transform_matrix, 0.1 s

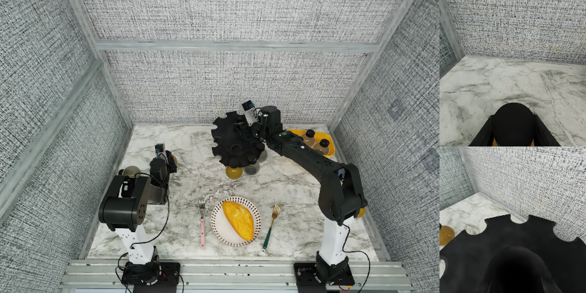R 519 -18 252, 70 61 -39, 65 -76 -1, 38. L 453 311 112, 96 10 -25, 11 -99 3, 40. Camera -126 66 888, 63 0 -77, 0 -100 0
right matrix: 0.299 0.653 0.695 0.519 0.243 -0.757 0.607 -0.018 0.923 -0.013 -0.386 0.252; gripper: 0.038
left matrix: 0.242 0.114 0.964 0.453 0.058 -0.993 0.103 0.311 0.969 0.030 -0.247 0.112; gripper: 0.040

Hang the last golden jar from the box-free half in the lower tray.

right matrix: 0.300 0.653 0.696 0.519 0.242 -0.758 0.606 -0.018 0.922 -0.013 -0.386 0.252; gripper: 0.032
left matrix: 0.201 -0.165 0.966 0.447 0.005 -0.986 -0.169 0.267 0.979 0.038 -0.198 0.131; gripper: 0.035
